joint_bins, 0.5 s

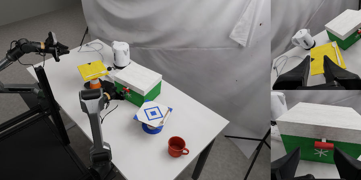R joints 42 108 -47 60 -50 -35, 347 -6 141, 92 24 -32, 27 -96 7, 63. L joints -7 31 -51 1 51 24, 189 277 362, 89 -12 -44, -30 -88 -38, 26. Camera -230 -798 1037, 49 55 -68, 75 -67 0

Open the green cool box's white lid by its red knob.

130 130 130 136 118 138 164 128 128 128 128 128 128 66
